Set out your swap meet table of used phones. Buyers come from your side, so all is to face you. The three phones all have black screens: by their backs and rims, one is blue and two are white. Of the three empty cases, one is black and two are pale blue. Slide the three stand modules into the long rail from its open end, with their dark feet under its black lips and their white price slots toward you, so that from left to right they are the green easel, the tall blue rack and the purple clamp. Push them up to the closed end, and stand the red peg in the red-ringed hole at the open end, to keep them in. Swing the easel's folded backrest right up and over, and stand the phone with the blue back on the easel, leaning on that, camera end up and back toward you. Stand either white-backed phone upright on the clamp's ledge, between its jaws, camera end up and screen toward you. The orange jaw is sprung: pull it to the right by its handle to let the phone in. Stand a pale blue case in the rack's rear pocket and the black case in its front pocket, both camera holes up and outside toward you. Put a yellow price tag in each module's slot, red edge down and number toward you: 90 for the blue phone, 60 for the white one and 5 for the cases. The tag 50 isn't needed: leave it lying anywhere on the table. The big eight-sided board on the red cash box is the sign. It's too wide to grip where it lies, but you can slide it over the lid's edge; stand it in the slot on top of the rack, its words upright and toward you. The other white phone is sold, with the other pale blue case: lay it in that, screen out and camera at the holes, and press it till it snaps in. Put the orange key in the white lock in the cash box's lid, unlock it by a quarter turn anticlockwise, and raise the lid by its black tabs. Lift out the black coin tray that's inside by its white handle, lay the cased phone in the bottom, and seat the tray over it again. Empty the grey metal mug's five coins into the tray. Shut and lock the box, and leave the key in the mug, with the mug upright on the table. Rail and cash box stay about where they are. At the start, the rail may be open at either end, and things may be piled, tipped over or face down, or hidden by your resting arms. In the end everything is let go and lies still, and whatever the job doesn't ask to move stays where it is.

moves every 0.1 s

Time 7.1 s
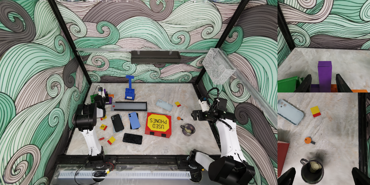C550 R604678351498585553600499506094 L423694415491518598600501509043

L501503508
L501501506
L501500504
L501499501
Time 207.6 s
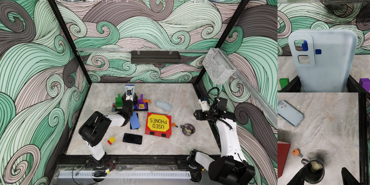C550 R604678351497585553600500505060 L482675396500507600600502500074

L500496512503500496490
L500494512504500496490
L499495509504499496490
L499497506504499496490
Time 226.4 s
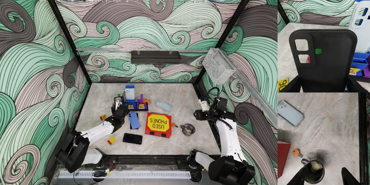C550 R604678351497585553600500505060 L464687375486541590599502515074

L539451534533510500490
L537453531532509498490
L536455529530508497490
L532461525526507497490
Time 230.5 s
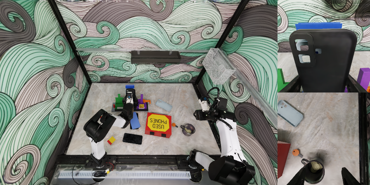C550 R604678351497585553600500505060 L483682395502507600600500498074

L496503499
L497504499
L497504499
L498503499
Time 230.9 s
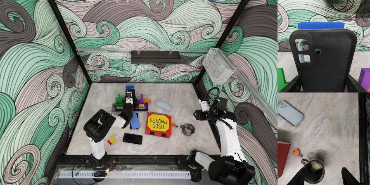C550 R604678351497585553600500505060 L482683395501507600600499499074

L499502499
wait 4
L500502500
L500503500500500499490
L500504500
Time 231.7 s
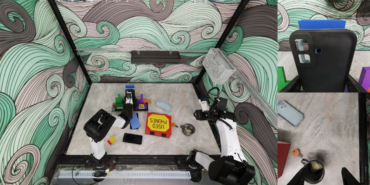C550 R604678351497585553600500505060 L482684395501508600600499499074

L499505500
L499504500
L499504500
L499503500499500500490
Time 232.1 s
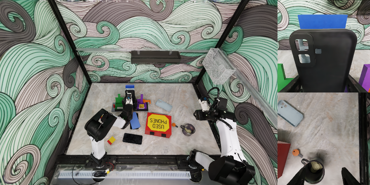C550 R604678351497585553600500505060 L482685394501508600600499499074

L499504500
L499503500
L500503500
L500502500
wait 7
L500505501
L500508501499500499490
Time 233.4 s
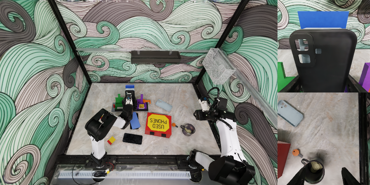C550 R604678351497585553600500505060 L482687394501509600600499499074

L500510501
L501507500499500499490
L501504500
L501503500
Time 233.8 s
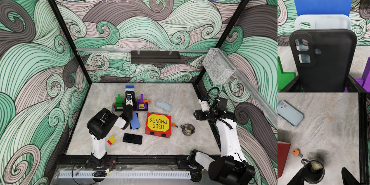C550 R604678351497585553600500505060 L482690394501512599600499500074

L500505500500500499490
L500503500
hold
L500497500
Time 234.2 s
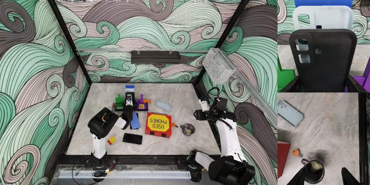C550 R604678351497585553600500505060 L482692394500513599600499500074

L500497500
L500497500
L501498500
hold
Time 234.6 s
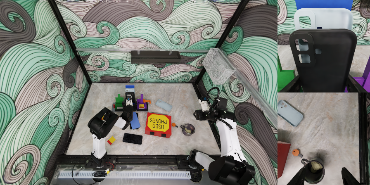C550 R604678351497585553600500505060 L482692394501512599600499500074

hold
hold
L500499500500500500514
L500499500500500500510
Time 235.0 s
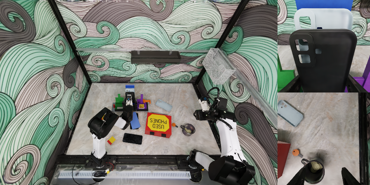C550 R604678351497585553600500505060 L482692394501512599600498500079

L500499500500500500508
hold
hold
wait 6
L499499486497500504500
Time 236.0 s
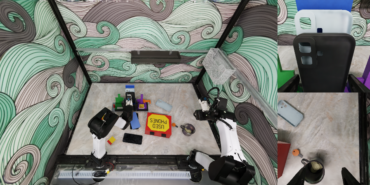C550 R604678351497585553600500505060 L481692394501512599600499500083

L498497473494500508500
L487506470485500519500
L480512474480501528500
L469523479474502535495
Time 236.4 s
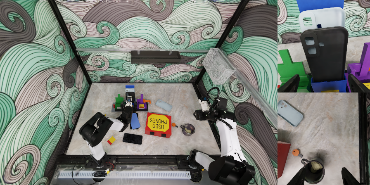C550 R604678351497585553600500505060 L479691387500523597599512497082

L462535477469503540495
L459538475466505540495
L461533473465507537500
L463527473464509534495
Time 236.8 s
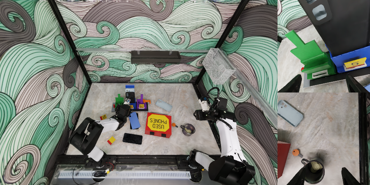C550 R604678351497585553600500505060 L466700381490550586589543486075

L465520475463511531500
L464518473461513529495
L462519469458515527500
L461519465455517524494
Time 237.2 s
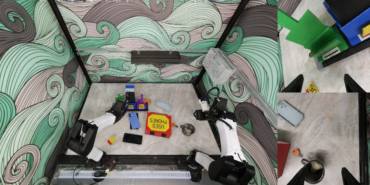C550 R604678351497585553600500505060 L455704376481573566574555461069

L460518464452518521500
L462516468454518515494
L463518471455517511500
L469516475462515507500
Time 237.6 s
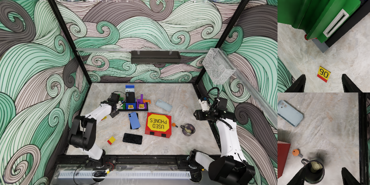C550 R604678351497585553600500505060 L442706372476590537561544434062

L476511481469513504500
L483508484475511502500
L486506486478509501500
L487506484479508500495
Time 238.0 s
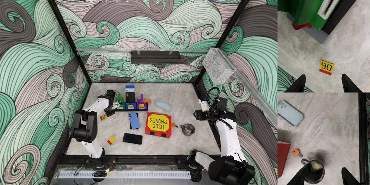C550 R604678351497585553600500505060 L435708371476595520554530422061

L486507482478508499495
L486507481478508498500
L486507480478508498500
L487507480478508497500
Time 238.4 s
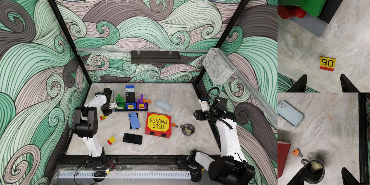C550 R604678351497585553600500505060 L430710370478597507551518416058

L487506480478507496500
L488505486482505496500
L489504490486503497500
L495502490489503498500
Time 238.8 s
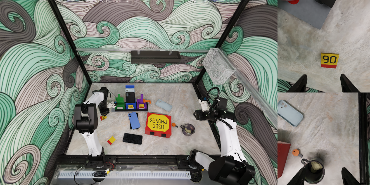C550 R604678351497585553600500505060 L425712370481598498549508413058

L499501489491503499500
L502501487491503499500
L502501487492502499500
L502501488492502499500
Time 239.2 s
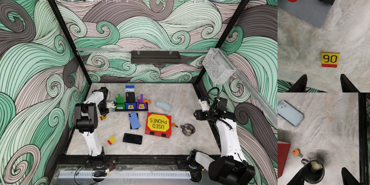C550 R604678351497585553600500505060 L425712370481598496548506413058

L502501488492501499500
L502501489493501499500
L501500491495501499500
L501500493497501499500
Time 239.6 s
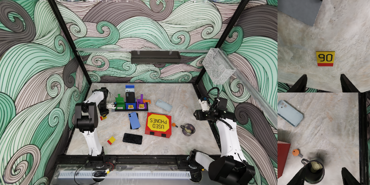C550 R604678351497585553600500505060 L425712368482598491547501412058

L500500497
hold
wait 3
L499509500
L498516499
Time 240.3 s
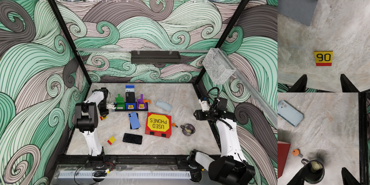C550 R604678351497585553600500505060 L425712368482598491547500412058

L497521499
L497523498
L498519500
L498516501
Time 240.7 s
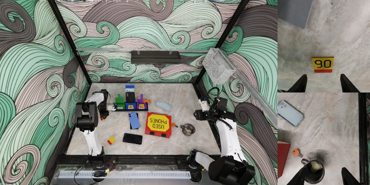C550 R604678351497585553600500505060 L425717367482598490547499412058

L499514501
L498514500
L498515498
L498515498
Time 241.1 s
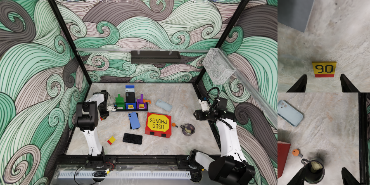C550 R604678351497585553600500505060 L424720367482598491547500412058

L499514498
L499510499
L499508499
L499506498
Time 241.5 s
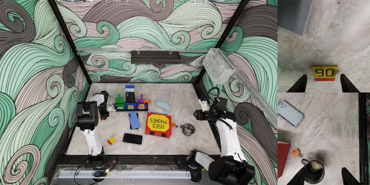C550 R604678351497585553600500505060 L424721367482598491547500412058

L500506498
L500506497
L500506497
L500505497
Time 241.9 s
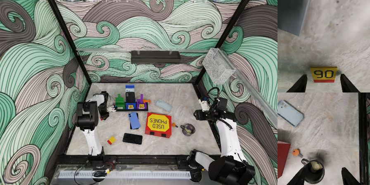C550 R604678351497585553600500505060 L424722367482598491547500412058

L500503499
hold
hold
hold
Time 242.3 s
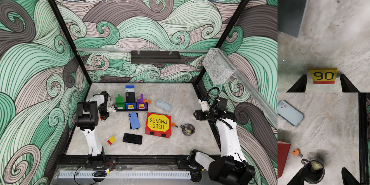C550 R604678351497585553600500505060 L424723367482598491547500412058

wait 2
L500500500500499500495
L499500500500499500495
L500500500500499500494
L500500500500499500494
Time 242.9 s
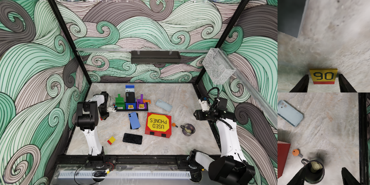C550 R604678351497585553600500505060 L424723367482598491547500412050

L500500500500499500494
L500500500500499500494
L500500500500500500494
L500500500500500500494
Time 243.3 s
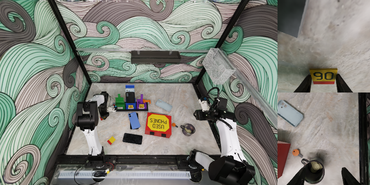C550 R604678351497585553600500505060 L424723367482598491547500412042

L500500500500500500494
L500500500500500500494
L500500500500500500494
L500500500500500500495
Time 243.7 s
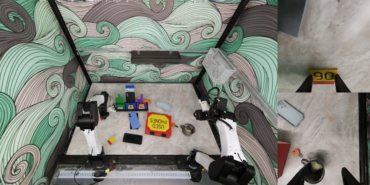C550 R604678351497585553600500505060 L424723367482598491547500412039

L500500500500500500495
L500500500500500500507
hold
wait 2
L502484500504497501500
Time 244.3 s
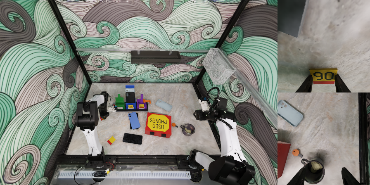C550 R604678351497585553600500505060 L424723367482598491547500412039

L503468500507494502500
L510454501520488502500
L515442502533483503500
L524439504544479499500
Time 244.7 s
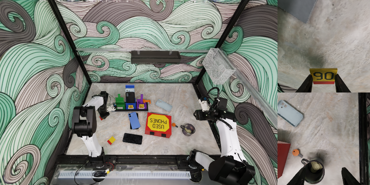C550 R604678351497585553600500505060 L427713364481598504557515419039

L528441512552476495500
L526450521555474490500
L525456528557473487500
L525461533557474483500
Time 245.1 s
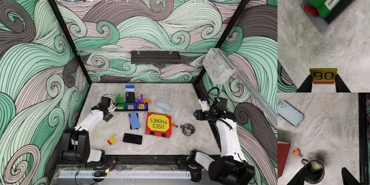C550 R604678351497585553600500505060 L436704361483589543574540446039

L527461535557476480500
L526460535554480475500
L526457536552484470500
L523455536549486469500
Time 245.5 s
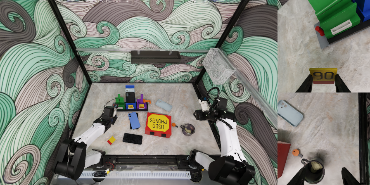C550 R604678351497585553600500505060 L444705364489570570589538475039

L522454535547489469500
L521452535544490471500
L519453534541491472500
L518454533539492474500
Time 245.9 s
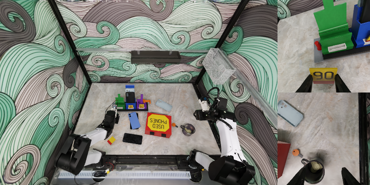C550 R604678351497585553600500505060 L450705369496552586597521492039

L517454531538493475500
L517455531535494476500
L516455530534495476500
L515459529530495479500
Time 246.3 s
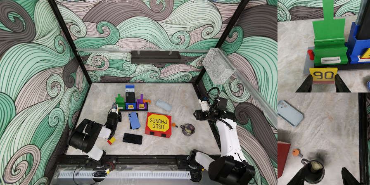C550 R604678351497585553600500505060 L454707375499538593600505499039

L514464527527496481500
L512468523521497486500
L510469523518498490500
L507465519516498493500
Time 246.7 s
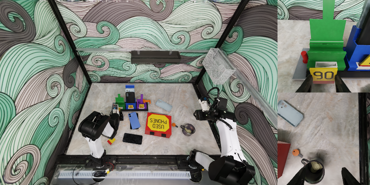C550 R604678351497585553600500505060 L456710379500533595600496501039

L506465515515499494500
L505466512514499495500
L504467511513499496500
L504468511513499496500
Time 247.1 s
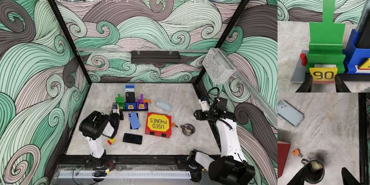C550 R604678351497585553600500505060 L457709379500531595600495502039

L504469511513499497500
L504471510512499497500
L503477507510499497500
L501484504506499498500
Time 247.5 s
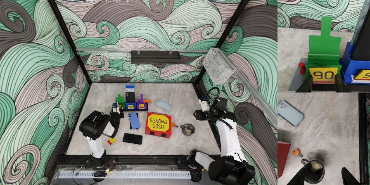C550 R604678351497585553600500505060 L458703382500523597600492502039

L500490502504500499500
L500495501
L501496500
hold
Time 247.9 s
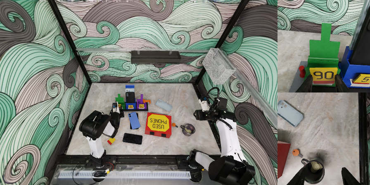C550 R604678351497585553600500505060 L458702382500520598600491502039

hold
hold
hold
hold
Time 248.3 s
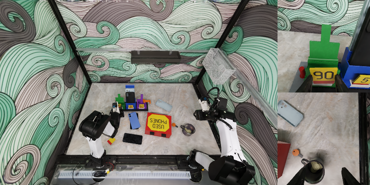C550 R604678351497585553600500505060 L458701382500519598600491502039

L500502499
L500502500
L499505504
L499507507
L500508508
L501512508
L499514507
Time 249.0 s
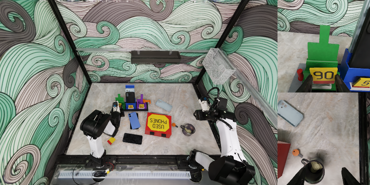C550 R604678351497585553600500505060 L458702384500519598600491502039

L499512506
L499510505
L500510504
L500512503
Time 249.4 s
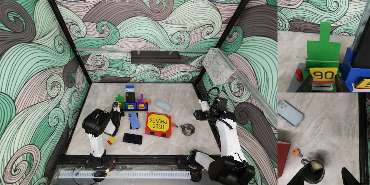C550 R604678351497585553600500505060 L458703385500519598600491502039

L499514502498500500500
L499511502
L499508502
L499507502
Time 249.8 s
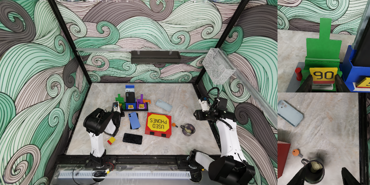C550 R604678351497585553600500505060 L458704385500520598600491502039

L499507501
L499508501
L499508501
L499507501
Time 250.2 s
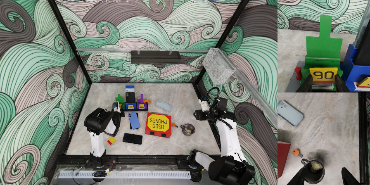C550 R604678351497585553600500505060 L458706386500521598600492502039

L499503501
hold
hold
hold
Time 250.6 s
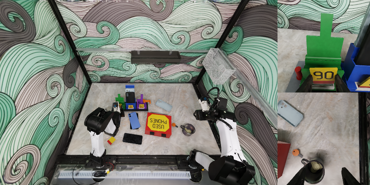C550 R604678351497585553600500505060 L458706386500521598600492502039

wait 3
L499501500
L499502500
L499502500
L499503500501500500500
L499502500
L499502500
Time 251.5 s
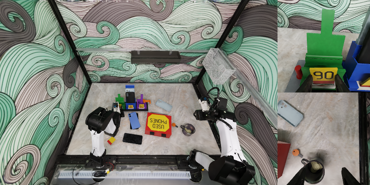C550 R604678351497585553600500505060 L458708386500521598600491502039

L499500500
L499500500
L498501499
L498503499500500501500
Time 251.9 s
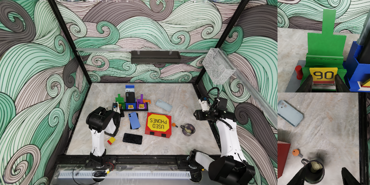C550 R604678351497585553600500505060 L457708386500520598600491502039

L498503499
L499504499500500503500
L499504499500500504500
L500503499500500504500
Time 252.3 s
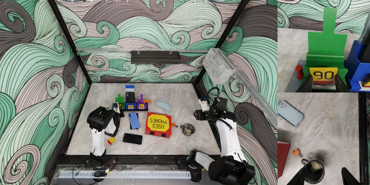C550 R604678351497585553600500505060 L457708386500519598600491502039

L501504498499500505500
L501505498499500505500
L501507499498500504500
L500506499498499504500
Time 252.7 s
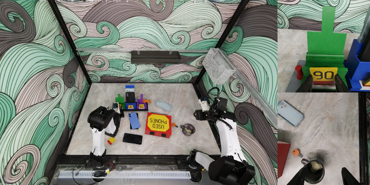C550 R604678351497585553600500505060 L457709386500519598600493501039

L500505499498499503500
L499504499499499503500
L499504499499499503500
L499504499499499503500
